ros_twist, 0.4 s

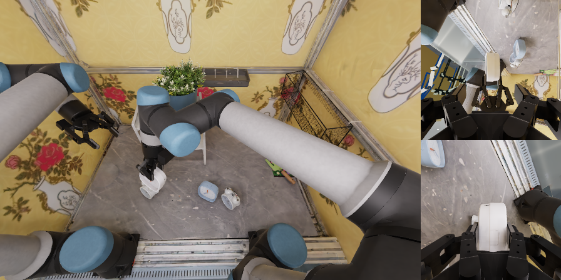R 211 122 299, -19 19 -96, -84 48 26, 37. L 301 295 374, -45 -69 -56, 89 -40 -22, 70. Camera -65 -63 799, 65 -2 -76, -2 -100 1

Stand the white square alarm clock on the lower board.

right_twist: {linear: {x: 0.000, y: 0.000, z: 0.000}, angular: {x: 0.00, y: 0.00, z: 0.00}}
right_gripper: {position: 0.000}
left_twist: {linear: {x: -0.031, y: -0.099, z: -0.086}, angular: {x: -0.09, y: 0.10, z: -0.08}}
left_gripper: {position: 0.070}
